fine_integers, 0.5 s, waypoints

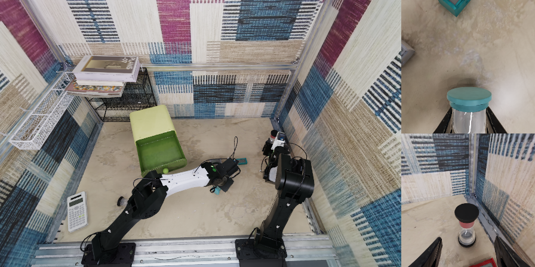R 467 -470 113, 92 -34 -18, -35 -94 1, 66. L 289 -188 35, 32 -31 -90, -71 -71 -1, 34. Camera -109 -60 904, 63 -2 -78, -3 -100 0
46668,-46953,11334,22139,-3896,18504,6604,28947,-18807,3477,26844,-11192,6375,3436

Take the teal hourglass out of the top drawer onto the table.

46668,-46953,11335,22157,-3901,18485,6628,28949,-18932,2628,26772,-11221,6261,0
